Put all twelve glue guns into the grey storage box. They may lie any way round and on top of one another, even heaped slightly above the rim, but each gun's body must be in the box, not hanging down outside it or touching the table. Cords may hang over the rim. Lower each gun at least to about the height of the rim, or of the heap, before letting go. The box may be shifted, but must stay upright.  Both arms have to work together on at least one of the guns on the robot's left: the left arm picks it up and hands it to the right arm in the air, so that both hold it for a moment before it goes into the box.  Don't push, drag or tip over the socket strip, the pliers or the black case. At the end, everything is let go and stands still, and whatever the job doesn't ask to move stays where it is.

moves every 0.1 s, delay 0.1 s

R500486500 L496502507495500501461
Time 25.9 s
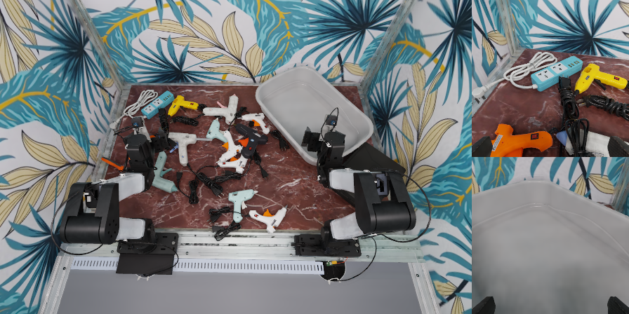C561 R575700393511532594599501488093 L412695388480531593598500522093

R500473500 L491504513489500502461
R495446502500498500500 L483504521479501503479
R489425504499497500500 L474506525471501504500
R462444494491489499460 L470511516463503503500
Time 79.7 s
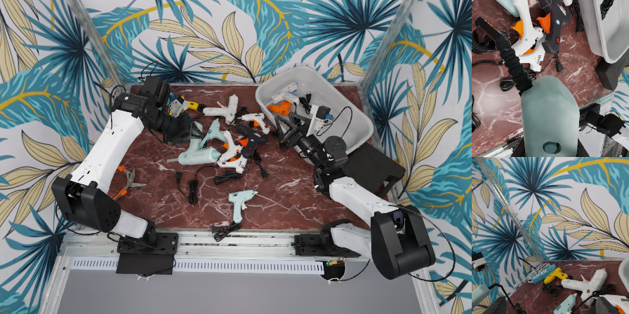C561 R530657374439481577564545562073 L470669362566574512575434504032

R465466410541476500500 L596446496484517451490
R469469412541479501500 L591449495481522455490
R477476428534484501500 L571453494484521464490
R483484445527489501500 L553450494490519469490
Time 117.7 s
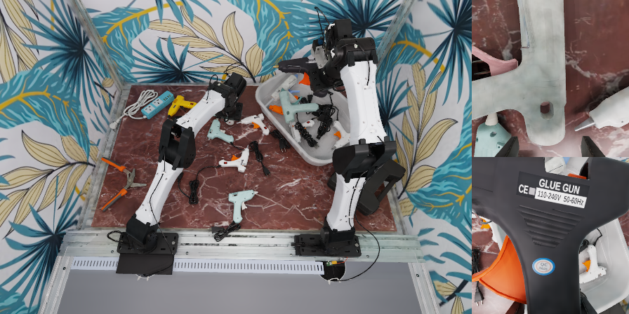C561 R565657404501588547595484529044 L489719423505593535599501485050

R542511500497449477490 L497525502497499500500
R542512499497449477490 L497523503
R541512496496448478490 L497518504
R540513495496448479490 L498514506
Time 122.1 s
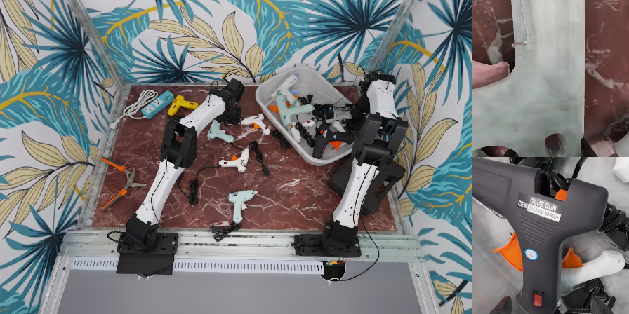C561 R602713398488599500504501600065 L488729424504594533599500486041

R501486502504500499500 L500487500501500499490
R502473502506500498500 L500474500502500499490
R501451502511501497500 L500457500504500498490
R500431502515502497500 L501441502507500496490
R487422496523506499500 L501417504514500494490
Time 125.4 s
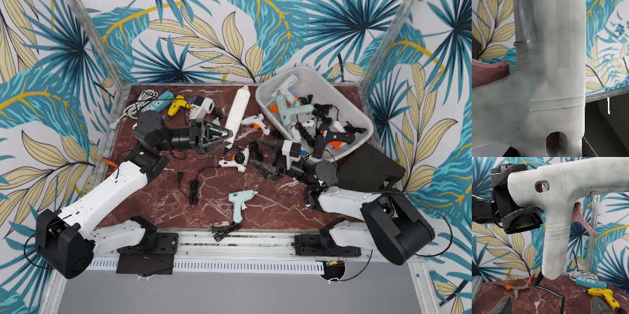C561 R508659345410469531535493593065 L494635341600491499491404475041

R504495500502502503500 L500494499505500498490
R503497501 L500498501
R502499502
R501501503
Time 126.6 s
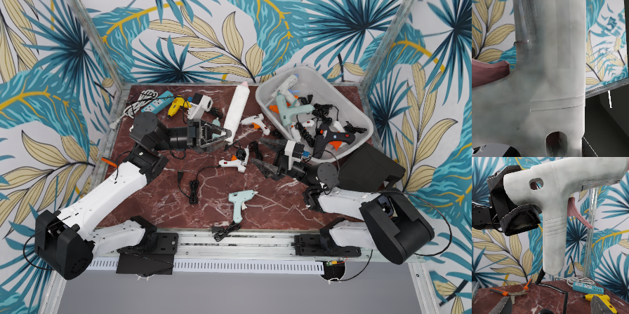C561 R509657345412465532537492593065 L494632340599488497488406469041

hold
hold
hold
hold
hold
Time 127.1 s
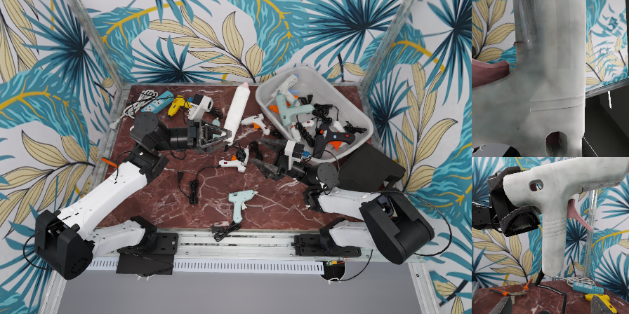C561 R509657345412465532537492593065 L494633340599488497488406469041

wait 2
R490493505
R480487510499499500500
R469479515
R465475518499501501500
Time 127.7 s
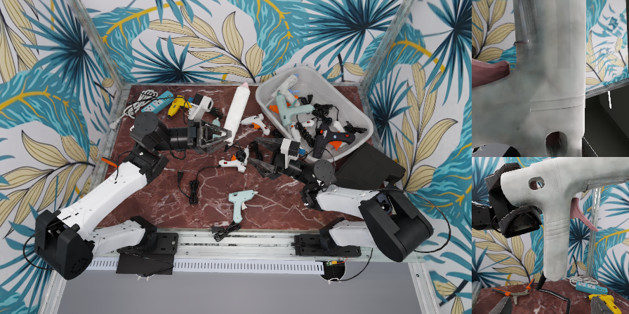C561 R505656346411466531535493593065 L494633340599489497488405470041

R467480517
R471485516499503500500
R476489515499504499500
R479489513500503500500
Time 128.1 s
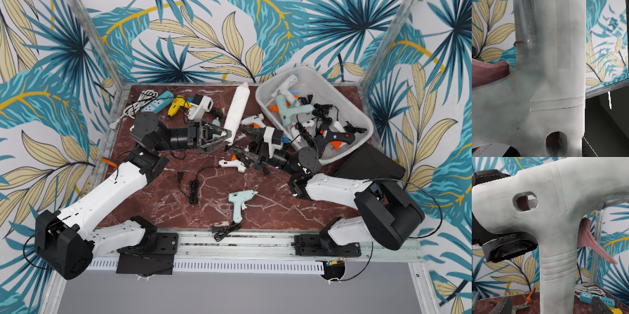C561 R494650350411466530534494594065 L494633340599488498488405470041

R487490509
R493493506
R498495504501502501460
R499493502501502501460
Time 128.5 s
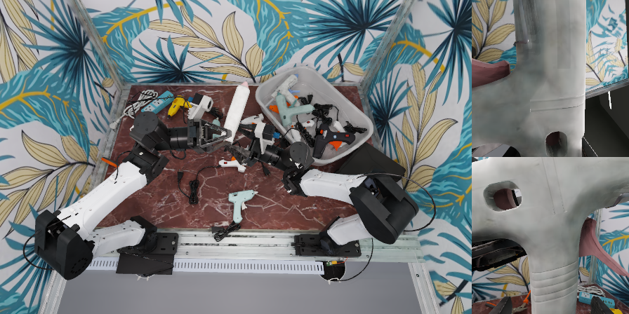C561 R490649352411468532535495593056 L494632340599488498488406469041

R499492501501501501460
R499492501502501501469
R499493501502501501470
R499493501501501501470
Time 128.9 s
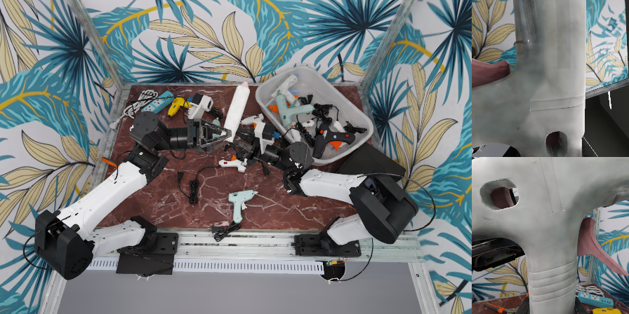C561 R490649353411468533536495593032 L494632340599488498488406469041

R500494500
R500495500 L500502500
R500496500 L500503500
R500497500 L500503500
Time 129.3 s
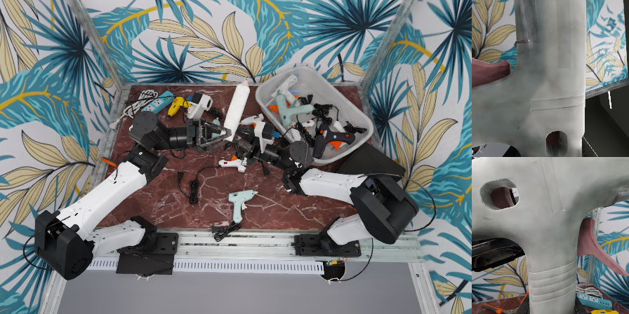C561 R490648353411467533536494593032 L494632340599488498488406468041

R500497500 L500504500
R500498500 L501504500
R500498500 L501504500
R500498500 L501504501
R500498500 L501504500
R500498500 L501504500
L501504500
L501504500
L501504500
R501498499 L501504501499500500526
R502498499 L501504501499500500526
R502499499 L487506500499500500524
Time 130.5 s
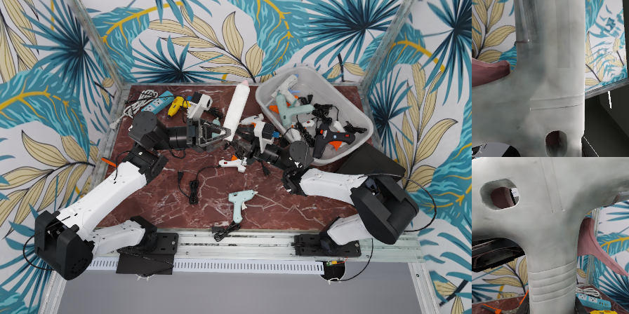C561 R490649353411468533537494593032 L494631340599487498487407467053

R506493498502499503490 L473512502496500500500
R514495500502500502490 L461511512496498501486
R522496500502501502490 L456508520497496502486
R516495522496505498490 L469503543498491504492
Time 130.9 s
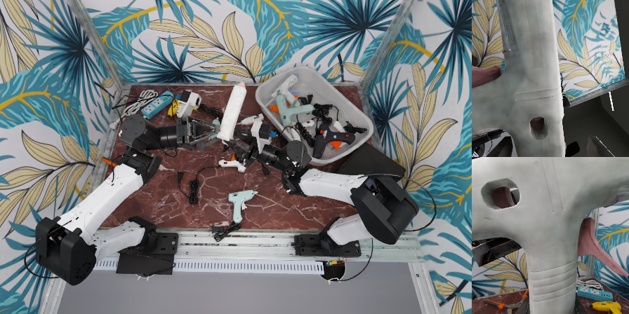C561 R489651354411471535537497593032 L486631344599485503487408464056

R507495543490508495490 L483502562498487506500
R497493563484512490490 L493506580497483508500
R493492577480515488490 L493513590497478510500
R500502580476518484490 L487524593497474514500
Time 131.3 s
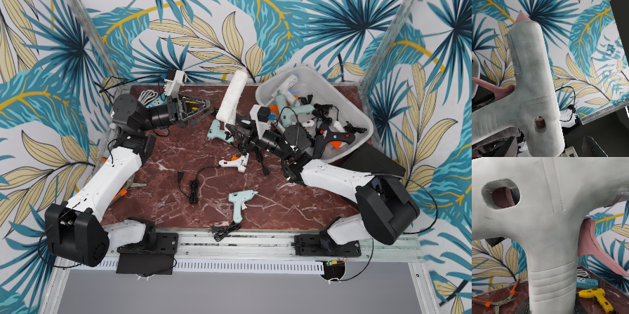C561 R490648368413482546546503589032 L481627363598487516495410457052

R507512578472519481490 L482531595497473517500
R519519569470520479490 L476543595496473520500
R527519560470520479490 L473553592494474523500
R537516546471520479490 L468565586492476527500
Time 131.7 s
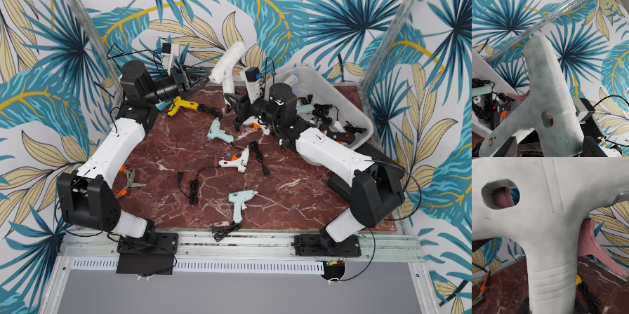C561 R490648392424513564565515574032 L477628392591497541519414452052

R544511537473519479490 L463572581490477530500
R552509523474519479490 L456579573489480533500
R558512513473518479490 L452583565489482535500
R565516499472518478490 L447588554487486537500
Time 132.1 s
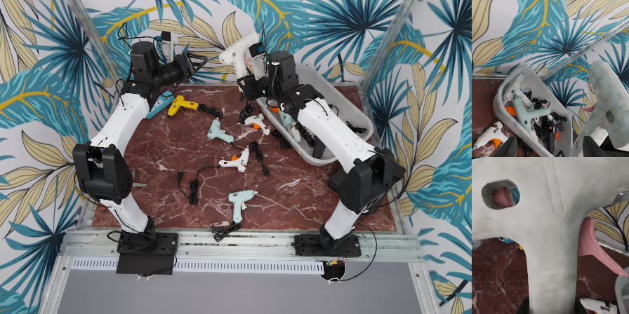C561 R502648404445545570583515554032 L468642419577520561551424460052

R569517490471517477490 L445592546485489539500
R571516477471516477490 L441596534482493540500
R572514468472515478490 L438599525480496541500
R560514467476512482490 L435603511477501541500
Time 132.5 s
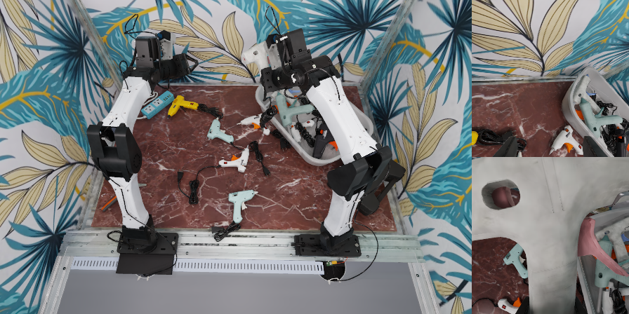C561 R522648402472573563593506535032 L454662437555548568581448471052

R548514470480509486490 L434603501474504541500
R529514482486506492490 L434602487471508540500
R515512493491503496490 L435599477469511539500
R506508502496502500490 L446584470470511531500
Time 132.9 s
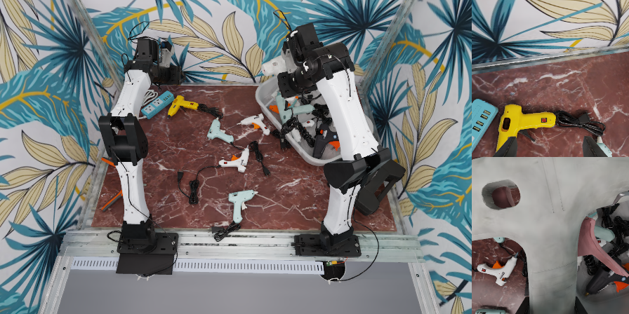C561 R536650392489586550596497526032 L436686445531574559595482474052

R503505507 L456569467473510524500
R501502509501502503490 L472547468478507514500
R501501510502501503490 L484531473483504506500
R499501510502501503490 L491521479487501502500
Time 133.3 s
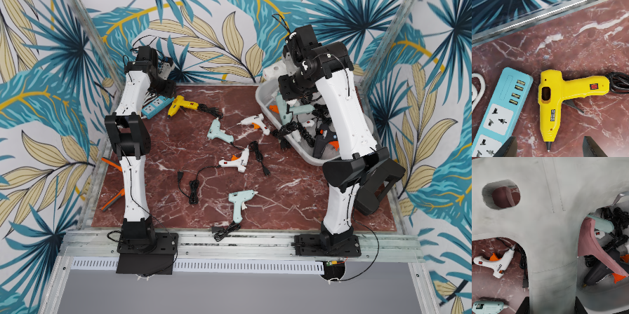C561 R537651391491588547597496526032 L425701441515588545594502466052

R498501509502501503490 L493520482489499499500
R497499506502500503490 L494522483489498498500
R496499503 L495523483489498498500
R497498501 L496522484489498498500
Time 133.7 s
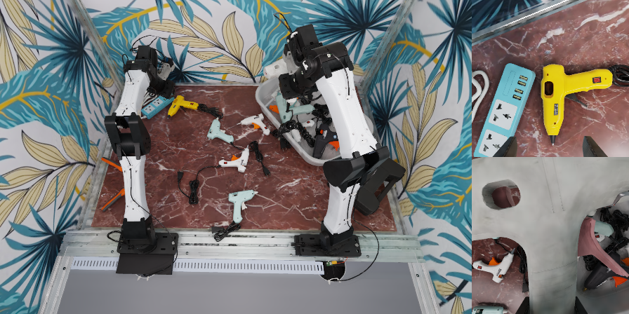C561 R537652393490587548597497525032 L424701440513589543593503464052

R499498500 L498519487491498498500
R500498499 L500513490494499498500
R501498499 L501504495498499498500
R501498498 L502498499
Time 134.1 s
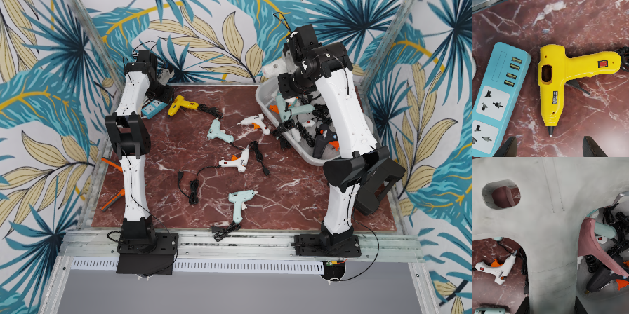C561 R536652393489587548597498525032 L422707437513593535594500465052

R501498498 L502493502
R501498498 L502490503
R501498498 L501491503
R501498498 L500491503
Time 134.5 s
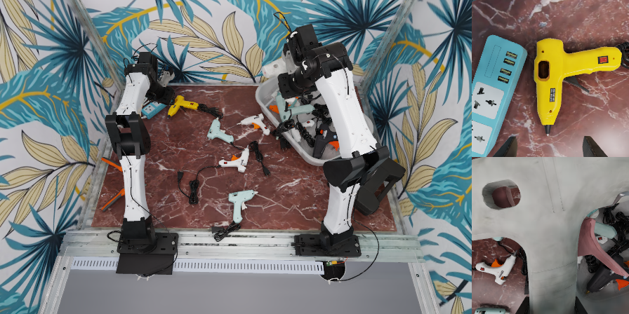C561 R536652393489587548597498525032 L422709436514593533594498466052

R501498498 L500491502
R501499498 L500490502
R501499498 L500491501
R501499498 L500492501
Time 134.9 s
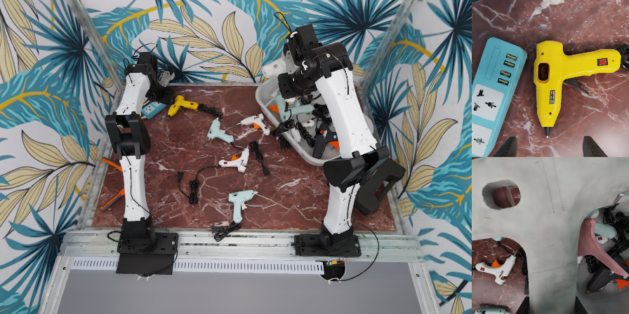C561 R536652393489587548597498525032 L423708436514593534594498466052

R501499499 L500494501
R501499499
hold
hold
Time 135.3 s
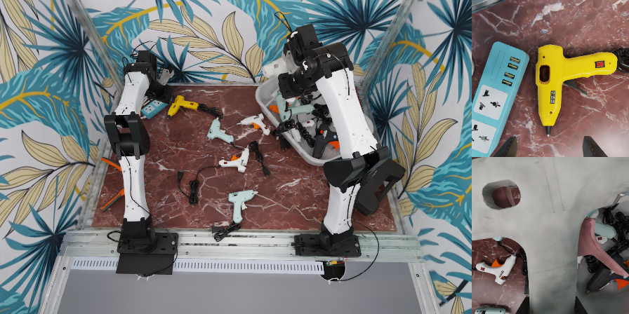C561 R536652393489587548597498525032 L423706437514592536594499466052

hold
R506502512502495499490 L500514501498500501500
R511504524504491498490 L500526503497500501500
R523507547509483496490 L500533503496500501500
R530510565514476494490 L500540503495500501500
R537514578519470491490 L500547501494500502500
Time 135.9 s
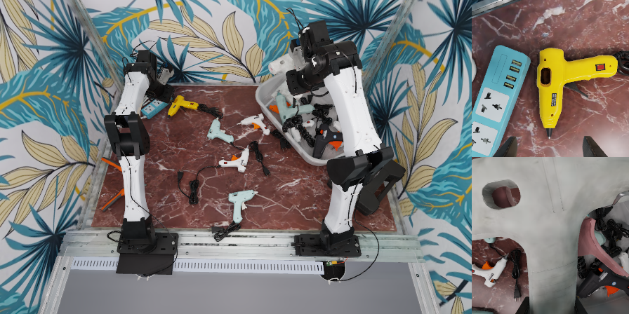C561 R544651399488585552595495530032 L423706438514592537594499466052

R541518583521466488490 L500553500492500502500
R546516579524464485490 L501552499492500502500
R549511575527463483490 L501548501494500502500
R554508567529464480490 L501542501495500502500
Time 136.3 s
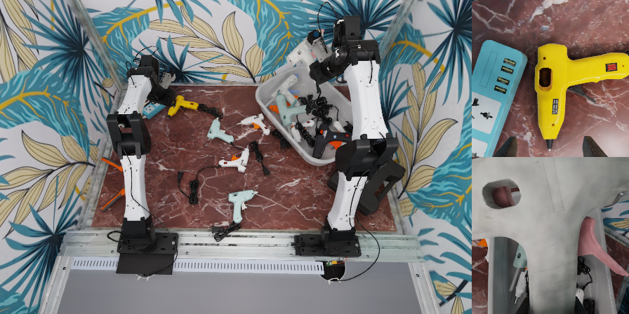C561 R564656419485577562584478549032 L422714438514593535594498466052

R558507561529465478490 L502540501496500502500
R551529550520469480490 L502541501495500502500
R543550543511472483490 L502543499495500502500
R521574529497478491490 L502543499494500502500
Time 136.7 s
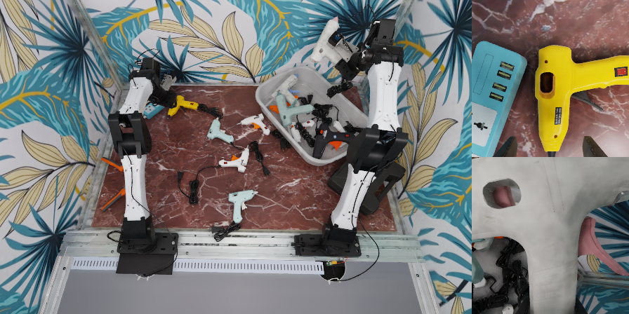C561 R588660433483567572564451560032 L422717440514593535594499466052

R502590519486482498490 L503541499495500502500
R490593510480487502490 L503539500495500502500
R487590505479490505490 L503538500496500502500
R486585499481493506490 L502535498495500502500
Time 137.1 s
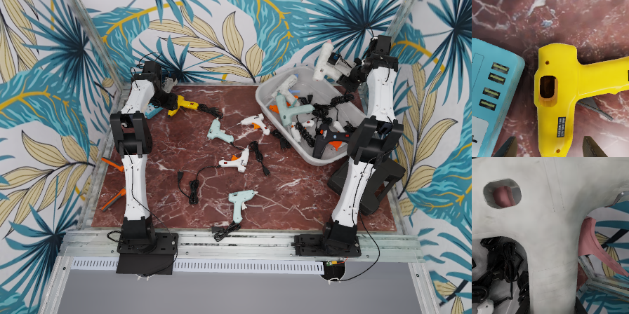C561 R595685439480577561553456573032 L422722440514593535594498466052

R486584497482494506490 L502532497495500502500
R486577495484495506490 L502531496495500502500
R487573496486496505490 L502529496495500502500
R488563496488496505490 L502529495495500502500
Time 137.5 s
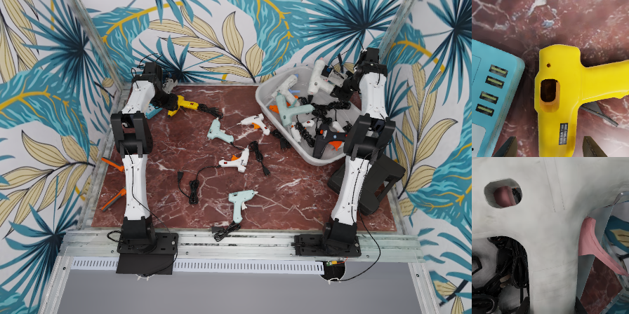C561 R594703438477584550552467579032 L422723441514593535594499467052

R489553497491496504490 L502529494494500502500
R489540499494497504490 L502527494494500502500
R488530499495497504490 L502519495496500501500
R488526498496497504490 L501507497
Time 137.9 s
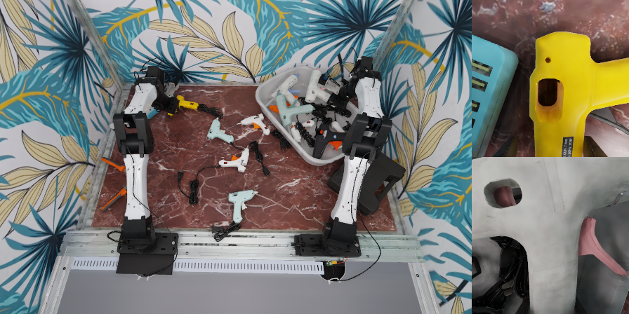C561 R594713438476586545552472581032 L422729440512594532594499467052

R489524498495497504490 L501502498
R489524498495497504490 L501502498
R489523497495497504490 L501502498
R489520496495497504490 L501502498
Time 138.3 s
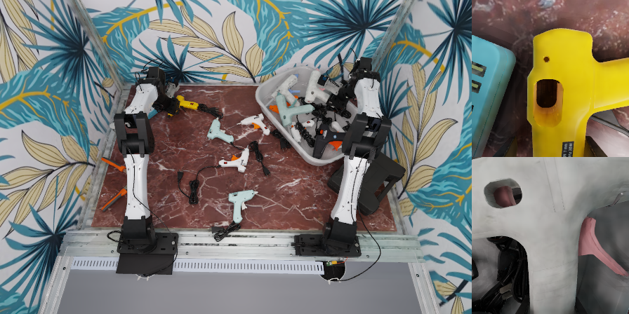C561 R594714438476586545552472581032 L422729440512594532594499467052

R491515496496498504490 L501502498
R492512496497498504490 L501502498
R493510496497498503490 L501502498
R493510496497499503490 L501502498
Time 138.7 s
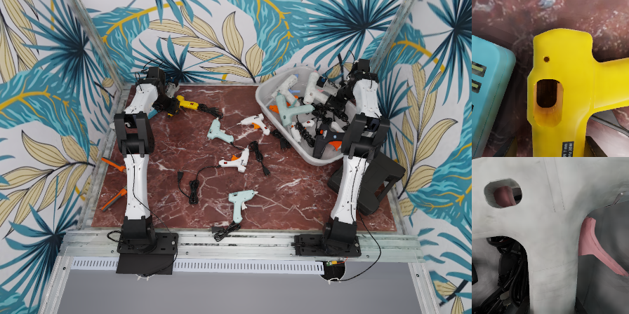C561 R593716438474586544551474582032 L422729440512594532594499467052

R494509496497499503490 L501502498
R495509496497499502490 L501502498
R496508496497500502490 L501502498
R497506496 L501502498
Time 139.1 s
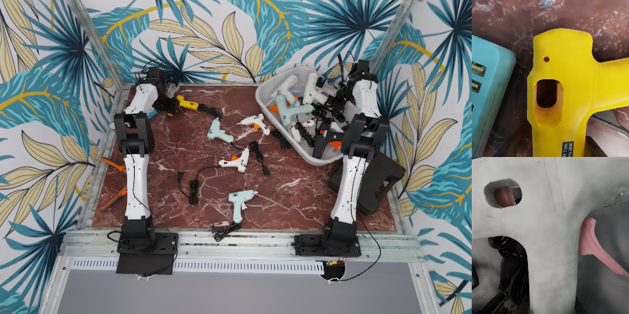C561 R592717438472586543550475582032 L422729440512594532594499467052

R498505496 L501502498
R498504496 L501502498
R498504496 L501502498
R499503497 L501502498
R499503498 L501502498
R499503498 L501502498
R499503498 L501502498
R499503498 L501502498
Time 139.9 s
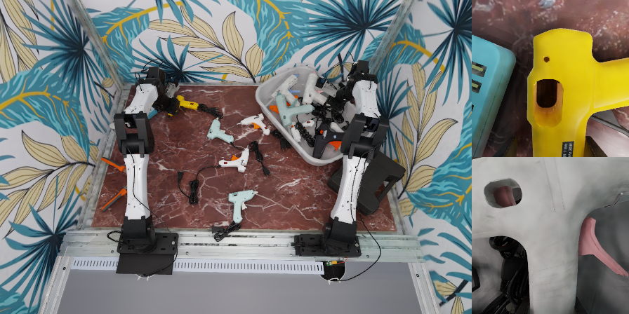C561 R592718438472586543551475583032 L422729440512594532594499467052

R499502498 L501502498
R500502498 L501502498
R499502498 L501502498
R499502498 L501502498
R500502498 L501502498
R500501498 L501502498
R499501498 L501502498
R500501498 L501502498
R500501498 L501502498
R499501498 L501502498
R500501498499500499522 L501502498499501500460
R500501498499500499522 L501502498499501500460
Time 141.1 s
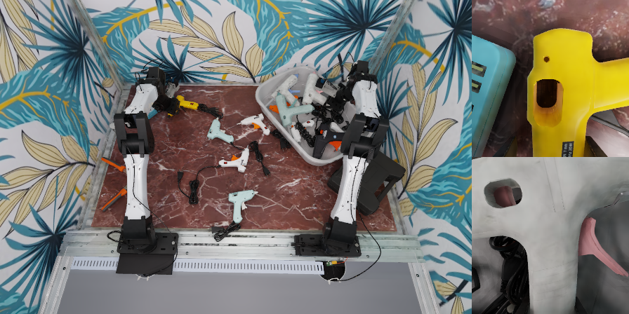C561 R592718438472586543551476582032 L422729440512594532594499467043

R500501498499500499520 L500502497498501500466
R505496501 L500502497498500500467
R511491503503501497500 L501502497498500500467
R511490504503501497500 L500502497498500500467
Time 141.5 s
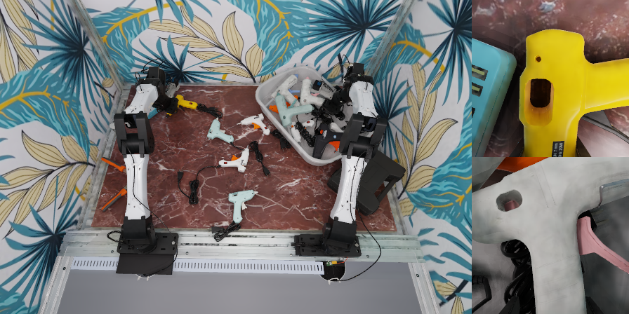C561 R588721437469587539550480584052 L422729441512594533594500467033

R512477502505501497500 L502489497
R512464500508501497500 L504477498
R513441498511500496500 L505461498500500500490
R515419496515500496500 L506447501504500500490
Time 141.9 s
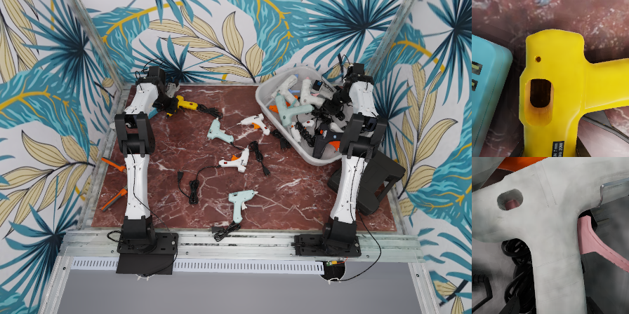C561 R589720436469587539551480584052 L423729439512595529594498467033

R508403490517497497510 L506423503511500500490
R500398484517493499510 L505402506518499500490
R480410465513484505505 L511380506526504498490
R465426450509477510500 L517361506534508497490
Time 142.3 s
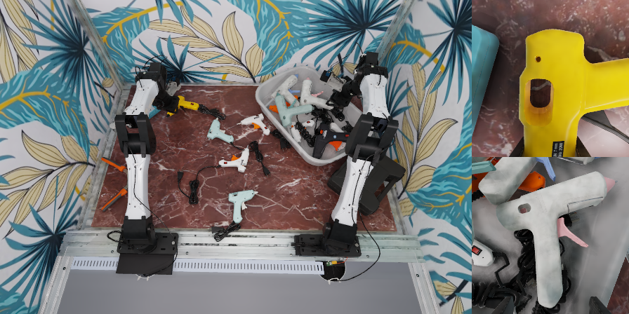C561 R590700431469584545548473583062 L425721435512596525594497466033

R452444436504472514500 L529366498540519495490
R445452431503469517500 L540380490544528494490
R442457429503468519500 L547407478544535494490
R439459428504469521500 L549423474546539495490
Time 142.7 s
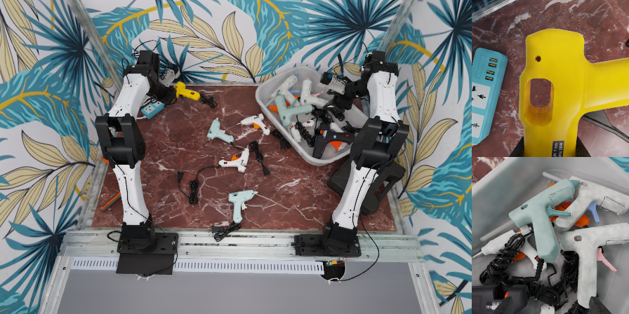C561 R577687413447578534531480593062 L432695426521589541587502452033

R435458427504470523500 L550428477549541495490
R434457426505471524500 L551424480552541495490
R436456426506474525500 L553416483555542495490
R438457426505477526500 L554413481557542495490
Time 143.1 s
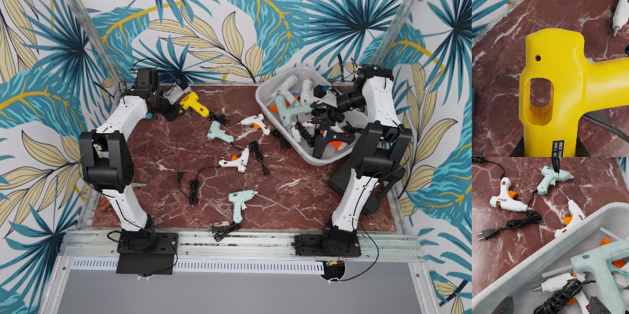C561 R558680391425564513506488599062 L445691410543576549565512425033

R439457426505480527500 L554413476558542495490
R439457427505482527500 L553416471557541494490
R442458428503486527500 L552419467557540494490
R444459428501488527500 L552420464557539494490
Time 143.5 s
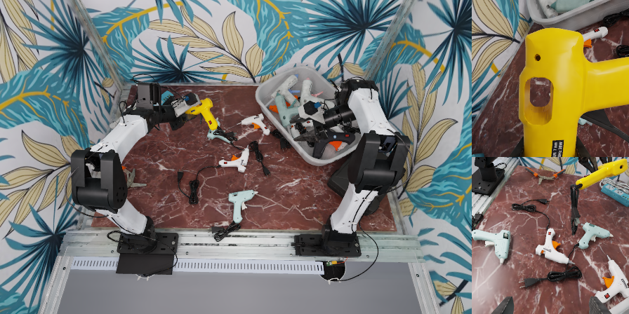C561 R538673368410544494487487598062 L459682399566554552535539415033

R456463442500493523500 L550421460558538494490
R467468458501496519500 L549422457559537494490
R483475481503500513500 L547423454560536493490
R492481494504502509500 L546425452560535492490
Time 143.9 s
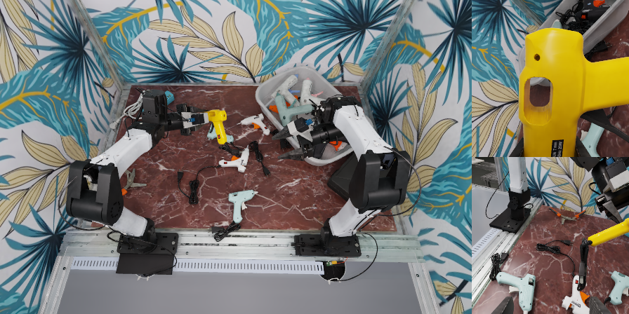C561 R524666350405526483479487597062 L474673387585533542509568427033

R498486500504502506500 L543427449560533491490
R499488499504501504500 L541429447559532489490
R499489498504501504500 L539431446560531488490
R499489498504501503500 L537433445560530487490
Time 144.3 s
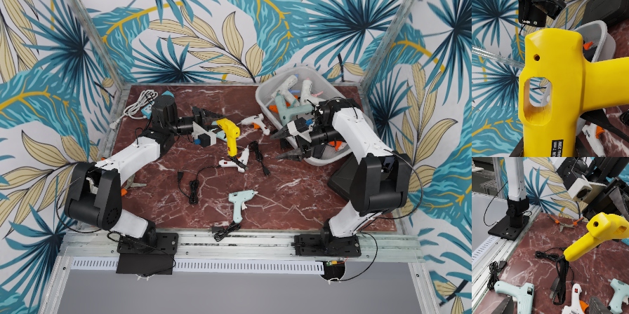C561 R523665349404522484481487597062 L489665374597514521495592460033

R500490498504501503500 L535438445558527486490
R500493498503500502500 L533445447556525485490
R500498499 L525453458547520486490
L516457468540515487490
